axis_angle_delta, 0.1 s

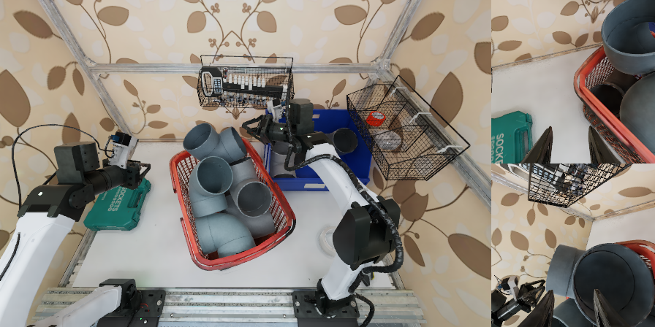R 460 -63 352, 44 87 -24, 29 -39 -88, 40. L 327 265 316, 79 -25 -57, -30 -95 0, 36. Camera -54 -59 799, 63 1 -78, 0 -100 -1

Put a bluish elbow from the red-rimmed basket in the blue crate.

right position: -0.1 0.5 -0.4; rotation: 0.64 0.43 0.64 1.1
left position: 0.0 0.0 0.0; rotation: -0.47 -0.35 -0.81 0.1; gripper: 3.6
